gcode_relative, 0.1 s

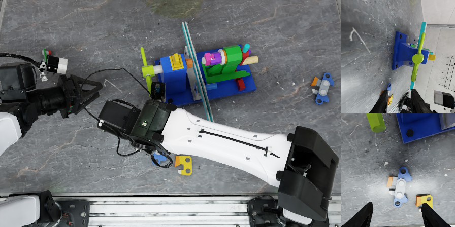R 190 32 106, 28 -2 -96, -7 -100 0, 69. L 300 188 117, 41 -78 -47, 22 -42 88, 33. Camera 3 6 815, 32 -1 -95, -1 -100 1

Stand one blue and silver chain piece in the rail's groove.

T1 G91 G1 X-1.2 Y1.5 Z-6.0 A0.2 B0.1 C-1.0 S69.4
T2 G91 G1 X0.0 Y0.0 Z0.0 A0.0 B0.0 C0.0 S33.6
